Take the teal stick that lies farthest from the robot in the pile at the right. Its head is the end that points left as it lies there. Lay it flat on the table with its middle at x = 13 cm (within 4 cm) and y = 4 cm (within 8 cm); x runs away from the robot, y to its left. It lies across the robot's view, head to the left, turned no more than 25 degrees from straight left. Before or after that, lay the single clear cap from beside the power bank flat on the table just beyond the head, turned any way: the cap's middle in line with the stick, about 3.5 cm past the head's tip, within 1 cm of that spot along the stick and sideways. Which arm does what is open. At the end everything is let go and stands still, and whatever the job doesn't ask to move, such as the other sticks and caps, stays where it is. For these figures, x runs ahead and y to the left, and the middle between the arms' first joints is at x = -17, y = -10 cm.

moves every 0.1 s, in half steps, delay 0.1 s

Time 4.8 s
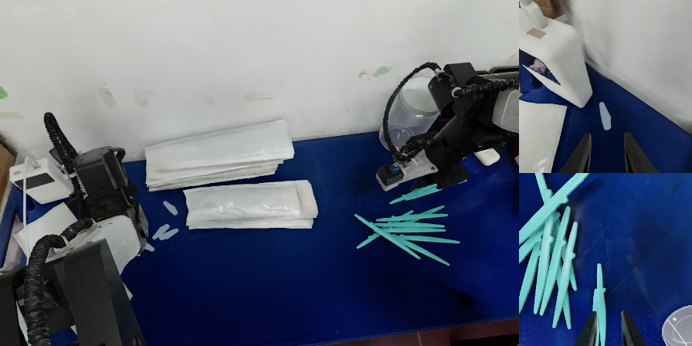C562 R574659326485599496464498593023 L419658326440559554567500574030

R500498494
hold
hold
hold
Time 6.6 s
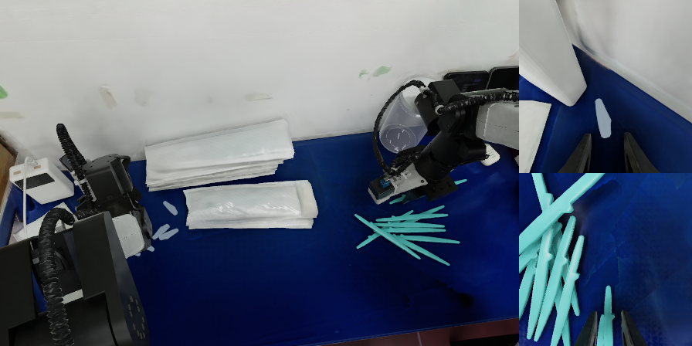C562 R572666323485599493461501592023 L417668328440559553567501575030

R497522497 L487504509
R497516497 L490504507
R499514498 L490504506
R497514495 L491504504
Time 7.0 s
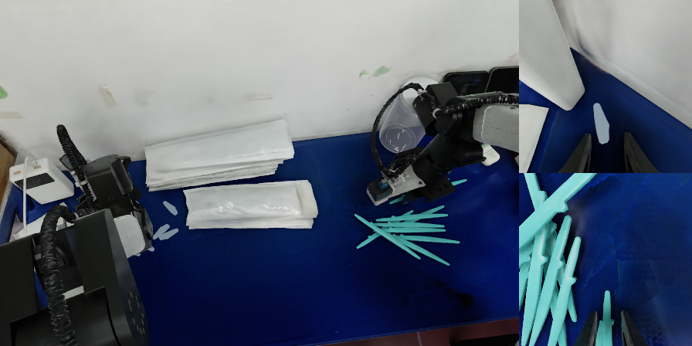C562 R572668323485599493461501592023 L417668329439557554567500575030

R497514495 L491504504
R498512493 L491504504
R501510490 L493504502
R500506485 L498504501
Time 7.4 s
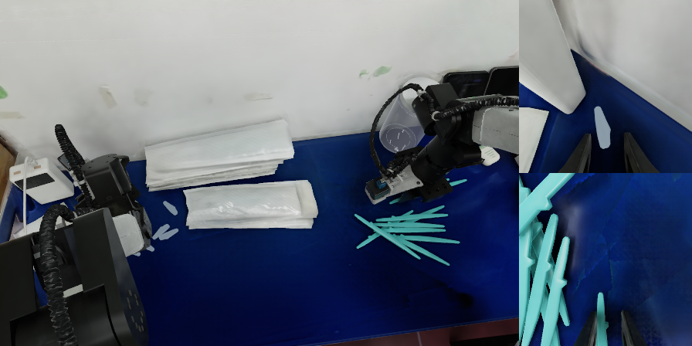C562 R571669325485599496463498593023 L416668329438557554566500575030

R500504484494500500500 L502504501
R500504484 L502504501
R500504484494500500500 L502504499
R500504484494500500500 L502504499
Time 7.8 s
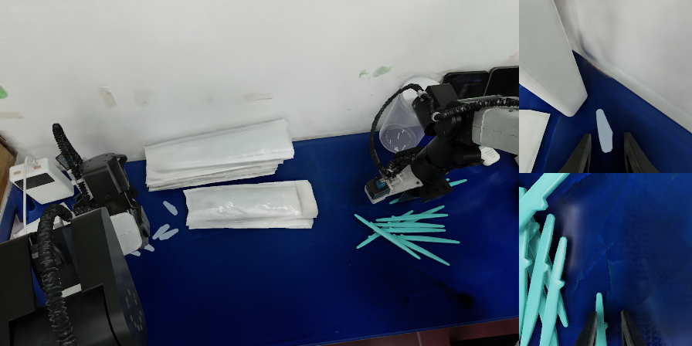C562 R571669325485599497463498593023 L415668329438558554566500575030

R502504486 L502502499
R501504488 L502504499
R501504488 L502504499
R501504488 L502502499
R501504488 L502504499
R501504490 L502504499
R503504490 L502502499
R503504490 L502502499
R503504490 L502502499
R501504490 L502502499
R502504492 L502502499
R502504492 L502502499
R502504492 L502502499
R502504492 L502502499
R502504492 L502502499
R502504492
R502504492
R502504492
R502504494 L502502499
R502504494
R502504494
R502502494
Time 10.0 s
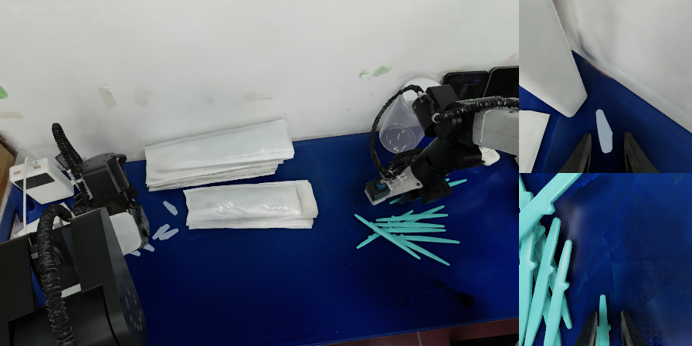C562 R571669324484599496463498593022 L415668330439558554566500575030

R502502494
R502502494
R502502494
R501502496
R501502496
R501502496
R501502496498500499495 L502500501500502500495
R501502496498500499495 L502500501498502499495
R501502496498500499492 L502502501498502499492
R501502496498500499492 L502500501500500500492
R501502496498500499493 L502500501500500500492
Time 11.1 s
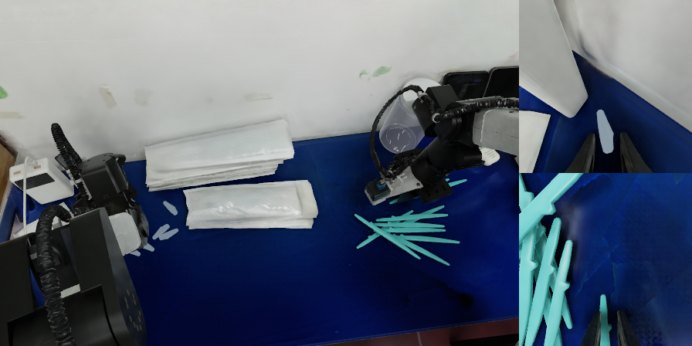C562 R571669324484599496463498593014 L415668329439558554566500575022

R501502496498500499495 L500500500500500500492
R501502496498500499495 L500500500500500500492
R501502496498500499495 L500500500500500500494
R501502496498500499495 L500502500500500500495
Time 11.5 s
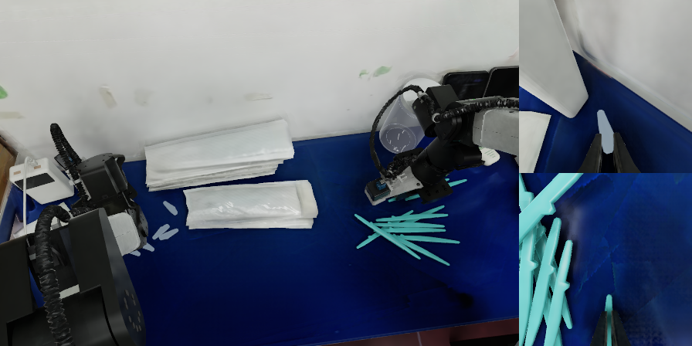C562 R571669324484599496463498593004 L415668329439558554566500575010

L500500500500500500495
L500500500500500500495
R501500498498500499506 L500500500500500500495
L501502498500500500506
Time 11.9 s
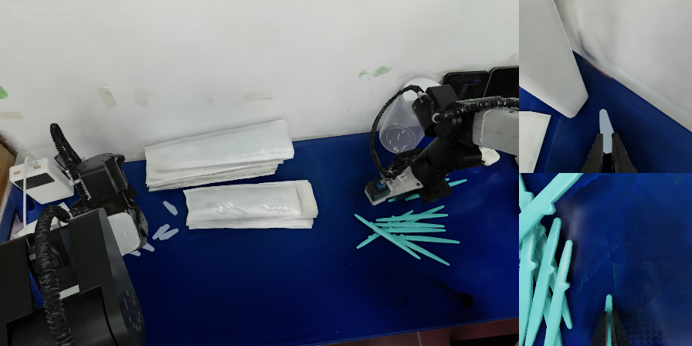C562 R571669324484599496463498593004 L415668329439558554566500575008

R501502496
R501502496
R501502496
R501502496
R501502496
R501502496
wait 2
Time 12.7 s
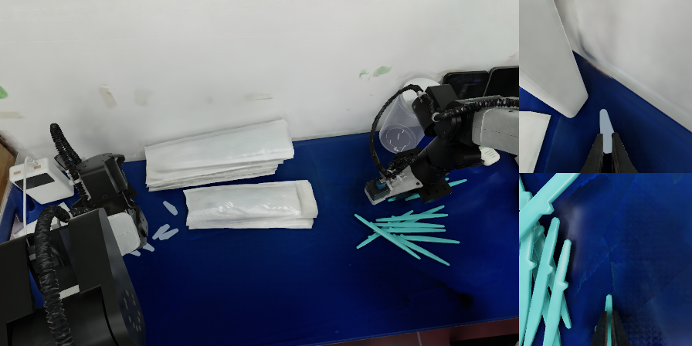C562 R571669324484599496463498593004 L415668329439558554567500575008

hold
R501482498 L503476497
R501464498 L506448493
R493434490 L525412476500512500500
R484408489 L541382464503522503500
R469402493506502500500 L548372462510526507500
R455400506516504502500 L545372473518526511500
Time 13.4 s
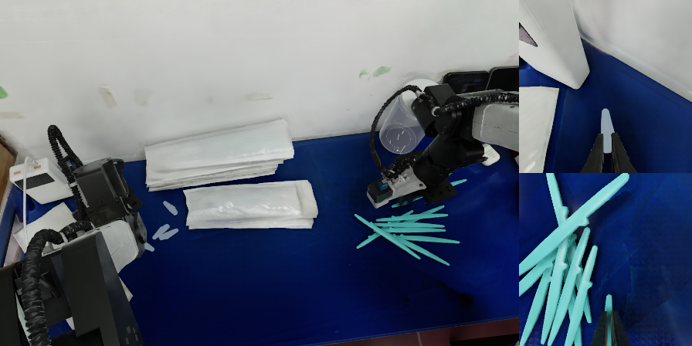C562 R571666318486598485463509593004 L422664322448566553572501569008

R444400524528506504500 L546394476519524514500
R453408549538506506500 L528422489517516513500
R444410565547508509500 L532430488517518513500
R433410577554510513500 L535426485519518514500
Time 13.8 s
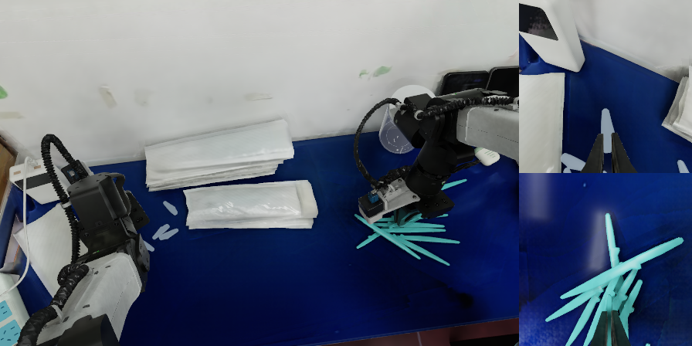C562 R567662307491595470464525590004 L430656313456567560580500560008

R418410579558508514500 L549418474521522514500
R428412586560506517500 L531416494523516515500
R424414585559508519500 L530422496523516515500
R419416583559510521500 L535434487521518514500
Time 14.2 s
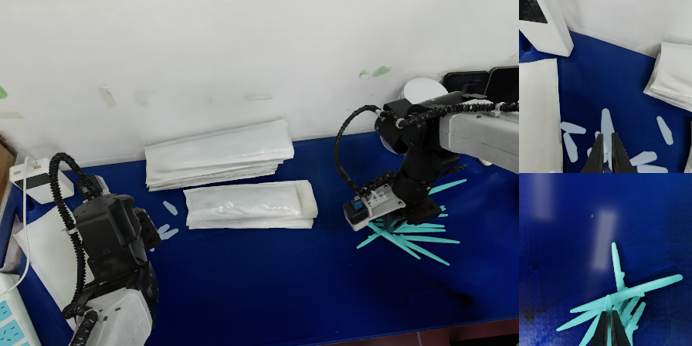C562 R561661304494595469466527590004 L439653306463567564586499551008

R405416579559510521500 L550440468519522514500
R416416585560508523500 L532436488521516514500
R432418593559508525500 L509436511523508515500
R428418596561508527500 L515446506522510512500
